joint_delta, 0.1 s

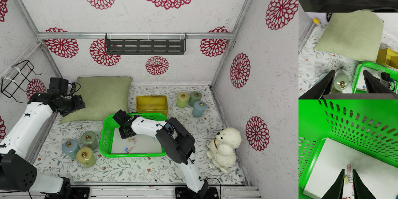R joints 51 119 83 -32 8 25, 322 43 44, 38 19 -91, 40 -91 -2, 19. L joints -2 84 80 -55 0 -26, 362 292 234, 55 -2 -84, 33 -91 24, 70. Camera -143 -77 861, 67 0 -75, 0 -100 1

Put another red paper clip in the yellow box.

R500501492499502501500 L500500500500500500501
